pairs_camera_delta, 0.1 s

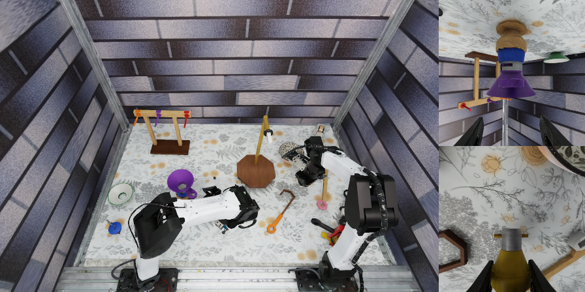R 366 150 954, 4 50 87, 84 -48 24, 39. L -75 182 795, -61 -18 77, -71 55 -44, 60. Camera 893, 0 -63 -78

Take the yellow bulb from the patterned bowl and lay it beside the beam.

R: position x=+7 y=+2 z=+18 rotation rx=+7.0 ry=+7.3 rz=+10.6 grip=-39 | L: position x=+0 y=+0 z=+0 grip=+1
